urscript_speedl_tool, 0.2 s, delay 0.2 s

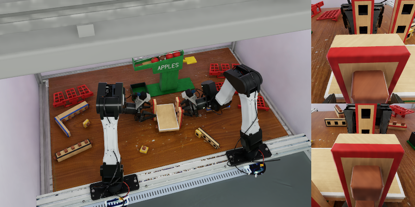R 127 1117 970, -95 27 -13, -13 1 99, 31. L 1 1108 956, 96 25 11, 11 -1 -99, 59. Camera 1164, 1 74 67, 100 -1 0

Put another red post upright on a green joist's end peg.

speedl(in_tool([0.000, 0.000, 0.000, 0.00, 0.00, 0.00]), a=5) # right
rq_move(255) # right
speedl(in_tool([-0.009, -0.013, -0.115, 0.13, -0.23, -0.11]), a=5) # left
rq_move(81) # left
